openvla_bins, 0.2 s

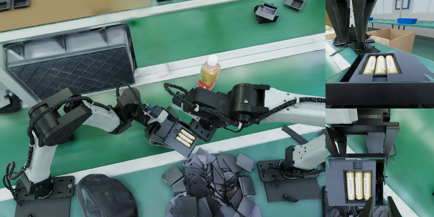R 98 51 747, -30 22 93, 54 -76 36, 18. L 42 86 805, 84 49 -23, -54 76 -36, 82. Camera 884, -2 -43 -90

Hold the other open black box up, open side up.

120 133 123 136 114 135 150 128 128 128 128 128 128 163
